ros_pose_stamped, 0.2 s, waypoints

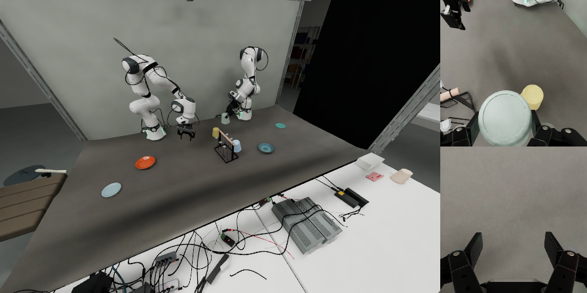R 335 -273 130, -5 -23 -97, -45 -87 22, 77. L 291 120 258, -20 -54 -82, -95 31 3, 67. Camera 1357 -377 828, -73 30 -62, 39 92 0
right_pose: {position: {x: 0.3347, y: -0.2730, z: 0.1301}, orientation: {x: 0.966, y: -0.231, z: 0.003, w: 0.117}}
right_gripper: {position: 0.0775}
left_pose: {position: {x: 0.2912, y: 0.1203, z: 0.2580}, orientation: {x: 0.565, y: -0.768, z: 0.164, w: 0.253}}
left_gripper: {position: 0.0673}

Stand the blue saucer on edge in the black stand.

right_pose: {position: {x: 0.3633, y: -0.3554, z: 0.1260}, orientation: {x: 0.972, y: -0.164, z: 0.030, w: 0.165}}
left_pose: {position: {x: 0.2765, y: 0.0790, z: 0.1912}, orientation: {x: 0.528, y: -0.786, z: 0.176, w: 0.270}}
left_gripper: {position: 0.0275}
